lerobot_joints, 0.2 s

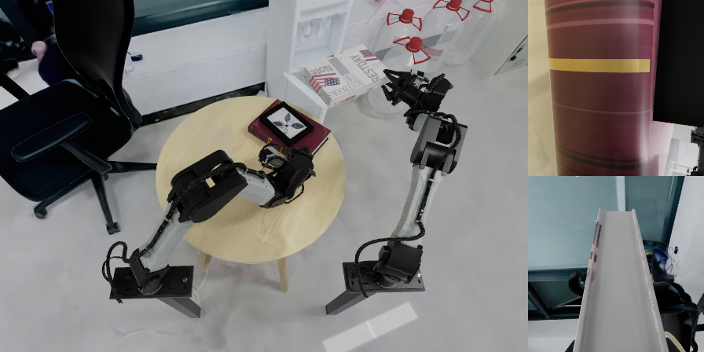R joints -22 155 111 44 -62 93, 639 -413 112, 77 64 0, -3 4 -100, 40. L joints -58 129 70 31 -30 -101, 365 -115 39, 83 -37 -42, 34 -25 90, 66. Camera -181 39 899, 49 -3 -87, -3 -100 2
{"right_j1.pos": -22.4, "right_j2.pos": 154.6, "right_j3.pos": 111.5, "right_j4.pos": 43.7, "right_j5.pos": -62.3, "right_j6.pos": 93.4, "right_grip.pos": 42, "left_j1.pos": -58.2, "left_j2.pos": 129.2, "left_j3.pos": 69.5, "left_j4.pos": 30.5, "left_j5.pos": -30.5, "left_j6.pos": -100.5, "left_grip.pos": 70}

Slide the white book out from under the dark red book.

{"right_j1.pos": -24.2, "right_j2.pos": 145.0, "right_j3.pos": 100.2, "right_j4.pos": 42.5, "right_j5.pos": -61.6, "right_j6.pos": 89.3, "right_grip.pos": 0, "left_j1.pos": -60.1, "left_j2.pos": 120.5, "left_j3.pos": 66.1, "left_j4.pos": 22.1, "left_j5.pos": -31.5, "left_j6.pos": -107.4, "left_grip.pos": 76}
